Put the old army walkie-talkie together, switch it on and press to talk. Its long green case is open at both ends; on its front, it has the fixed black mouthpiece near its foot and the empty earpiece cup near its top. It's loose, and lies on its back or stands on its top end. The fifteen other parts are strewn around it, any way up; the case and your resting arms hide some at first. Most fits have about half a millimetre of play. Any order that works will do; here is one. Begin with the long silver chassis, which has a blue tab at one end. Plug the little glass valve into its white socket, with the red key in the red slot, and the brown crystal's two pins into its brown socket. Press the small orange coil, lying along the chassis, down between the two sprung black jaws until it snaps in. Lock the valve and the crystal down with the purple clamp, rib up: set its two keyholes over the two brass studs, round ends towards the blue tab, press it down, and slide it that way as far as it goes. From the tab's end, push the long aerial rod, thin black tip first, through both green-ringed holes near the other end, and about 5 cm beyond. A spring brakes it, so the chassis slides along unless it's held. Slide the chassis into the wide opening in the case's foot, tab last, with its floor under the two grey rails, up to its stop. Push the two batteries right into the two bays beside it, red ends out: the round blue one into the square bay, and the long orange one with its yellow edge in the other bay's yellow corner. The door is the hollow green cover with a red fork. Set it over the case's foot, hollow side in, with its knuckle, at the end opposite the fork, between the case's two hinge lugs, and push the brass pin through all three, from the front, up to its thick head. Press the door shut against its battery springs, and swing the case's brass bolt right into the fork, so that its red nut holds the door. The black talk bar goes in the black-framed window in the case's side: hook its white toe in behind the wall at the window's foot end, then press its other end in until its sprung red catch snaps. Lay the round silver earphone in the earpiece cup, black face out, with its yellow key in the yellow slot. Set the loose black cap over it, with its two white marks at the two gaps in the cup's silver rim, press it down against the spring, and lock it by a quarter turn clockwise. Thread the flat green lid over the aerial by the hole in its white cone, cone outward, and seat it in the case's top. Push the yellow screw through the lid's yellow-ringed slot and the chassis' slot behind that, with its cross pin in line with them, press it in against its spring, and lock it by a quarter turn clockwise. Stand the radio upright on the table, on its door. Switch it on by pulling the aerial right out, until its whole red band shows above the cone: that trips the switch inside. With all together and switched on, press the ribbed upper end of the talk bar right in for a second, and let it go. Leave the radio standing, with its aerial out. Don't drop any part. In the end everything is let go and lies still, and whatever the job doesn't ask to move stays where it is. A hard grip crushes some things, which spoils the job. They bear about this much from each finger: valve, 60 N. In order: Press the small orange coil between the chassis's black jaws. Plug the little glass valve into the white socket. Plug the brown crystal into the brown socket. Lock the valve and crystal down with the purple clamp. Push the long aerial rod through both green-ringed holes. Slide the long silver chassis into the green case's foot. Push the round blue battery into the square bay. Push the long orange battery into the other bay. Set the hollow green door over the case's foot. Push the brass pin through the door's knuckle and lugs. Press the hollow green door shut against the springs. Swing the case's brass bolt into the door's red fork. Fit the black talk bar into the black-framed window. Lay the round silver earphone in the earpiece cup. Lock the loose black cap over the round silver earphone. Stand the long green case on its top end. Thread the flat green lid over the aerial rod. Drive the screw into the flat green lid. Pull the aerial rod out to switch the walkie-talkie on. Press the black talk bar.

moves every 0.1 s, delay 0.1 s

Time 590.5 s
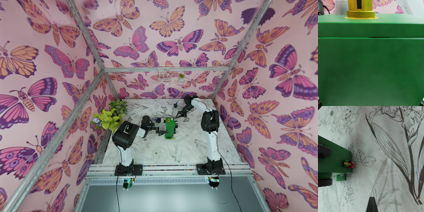C550 R540699384434572478507534594000 L518686352600507502501501400092

L511502507
L510502506
L508502505
L506502504
